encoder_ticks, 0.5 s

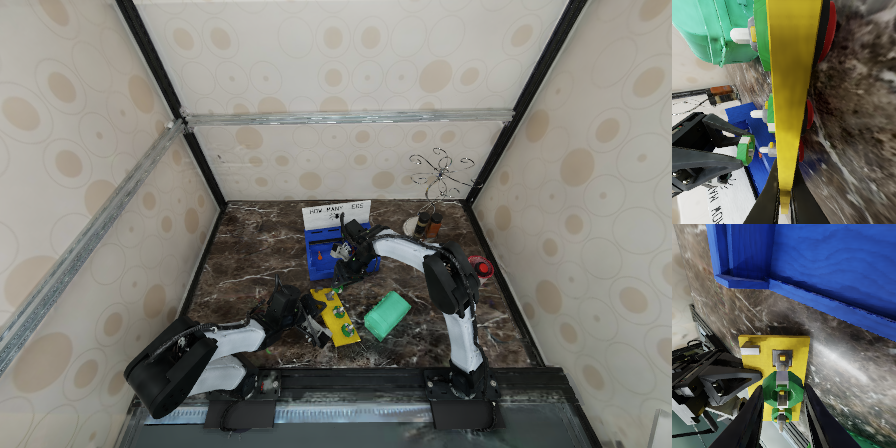R joints 38 120 91 -51 -34 16, 281 36 84, -25 53 -81, 35 -73 -58, 39. L joints -37 72 12 23 15 104, 216 90 57, 47 -66 -59, -28 52 -81, 8. Camera -135 40 883, 65 1 -76, 0 -100 -1
2478,3411,3083,1464,1658,2225,39,1627,2872,2181,2313,2215,3234,8

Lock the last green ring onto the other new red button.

2488,3420,3073,1492,1662,2236,26,1627,2872,2181,2315,2211,3234,0
